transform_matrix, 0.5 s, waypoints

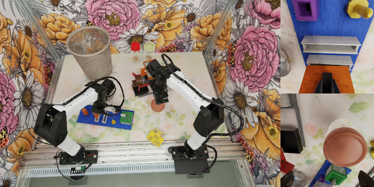R 276 -128 176, 11 9 -99, -96 -24 -13, 95. L 243 199 87, 6 21 -98, -98 19 -3, 14. Camera -155 -19 937, 51 -2 -86, -4 -100 0
right matrix: 0.247 -0.963 0.107 0.276 -0.967 -0.239 0.088 -0.128 -0.059 -0.125 -0.990 0.176; gripper: 0.095
left matrix: -0.176 -0.982 0.064 0.243 -0.960 0.185 0.208 0.199 -0.216 -0.025 -0.976 0.087; gripper: 0.014

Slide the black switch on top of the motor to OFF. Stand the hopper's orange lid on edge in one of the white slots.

right matrix: 0.195 -0.981 0.000 0.254 -0.981 -0.195 -0.002 -0.141 0.002 0.001 -1.000 0.163
left matrix: -0.181 -0.982 0.049 0.239 -0.956 0.188 0.227 0.203 -0.232 -0.006 -0.973 0.088; gripper: 0.000
